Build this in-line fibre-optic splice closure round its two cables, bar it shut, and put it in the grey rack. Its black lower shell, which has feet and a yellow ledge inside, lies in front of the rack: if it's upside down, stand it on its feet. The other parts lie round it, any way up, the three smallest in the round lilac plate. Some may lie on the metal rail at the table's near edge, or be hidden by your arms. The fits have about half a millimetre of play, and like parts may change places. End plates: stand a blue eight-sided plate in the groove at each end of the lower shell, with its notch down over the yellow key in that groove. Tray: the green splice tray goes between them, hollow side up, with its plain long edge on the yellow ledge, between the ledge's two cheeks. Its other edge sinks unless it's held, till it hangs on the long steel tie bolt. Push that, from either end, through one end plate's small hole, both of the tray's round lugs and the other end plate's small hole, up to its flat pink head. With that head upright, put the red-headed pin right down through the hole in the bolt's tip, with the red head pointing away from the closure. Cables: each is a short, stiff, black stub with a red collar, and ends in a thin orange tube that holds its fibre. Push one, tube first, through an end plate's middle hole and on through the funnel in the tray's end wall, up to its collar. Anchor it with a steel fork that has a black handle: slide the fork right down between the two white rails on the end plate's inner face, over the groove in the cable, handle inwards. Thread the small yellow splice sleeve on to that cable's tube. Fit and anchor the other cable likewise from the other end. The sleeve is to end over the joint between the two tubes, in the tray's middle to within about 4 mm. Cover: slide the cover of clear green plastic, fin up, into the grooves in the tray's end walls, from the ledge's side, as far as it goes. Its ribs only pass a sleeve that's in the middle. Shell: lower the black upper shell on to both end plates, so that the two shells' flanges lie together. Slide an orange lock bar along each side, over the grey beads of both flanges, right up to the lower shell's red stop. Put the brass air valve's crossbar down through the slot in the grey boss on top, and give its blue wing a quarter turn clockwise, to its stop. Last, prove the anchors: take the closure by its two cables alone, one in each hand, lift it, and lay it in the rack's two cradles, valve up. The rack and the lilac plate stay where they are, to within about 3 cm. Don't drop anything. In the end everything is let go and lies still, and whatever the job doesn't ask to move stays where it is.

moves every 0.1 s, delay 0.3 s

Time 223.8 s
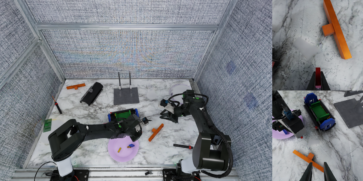C550 R536685354426566517523500597022 L508718341551581527553495415008

L507495515506500495493
L507493514506500495493
L506491514506500496493
L505491513505500496493
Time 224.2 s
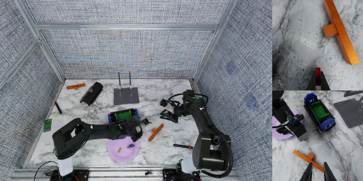C550 R536685354426566517523500597022 L510721343553580529551497414008

L505491513505500496493
L505491513505499496493
L505491513505499497493
L505491513505499497493
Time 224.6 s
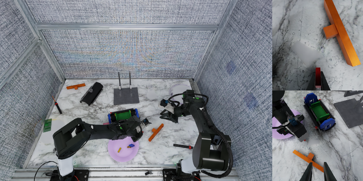C550 R536685354426566517523500597022 L510721343554579529551497414008

L505492513505500497493
L505492512504500497493
L505491512504500496493
L505491512504500496493
